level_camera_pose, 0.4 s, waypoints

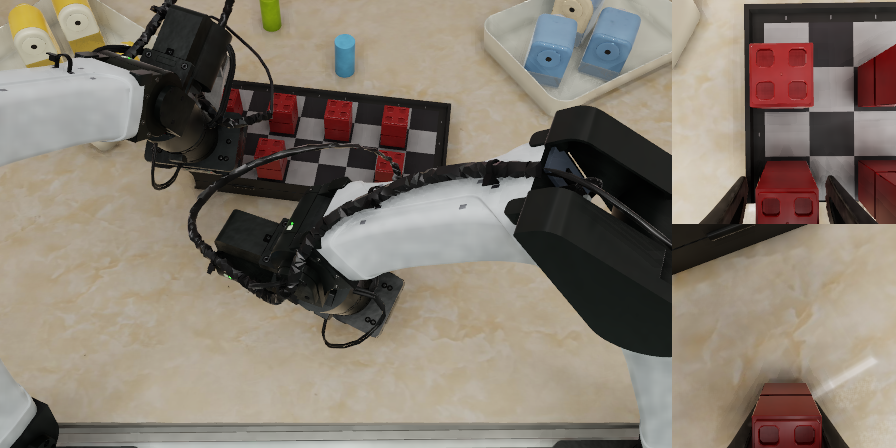R 22 696 332, 22 90 36, 87 -1 -50, 31. L -158 654 500, 7 90 43, 99 -1 -16, 56. Camera 713, -1 85 52, 100 1 0
R505674333522590536587499450031 L461664375507590543599499484056

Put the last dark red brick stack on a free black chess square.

R503658341518590539591499459026 L458647365506590542599500485056
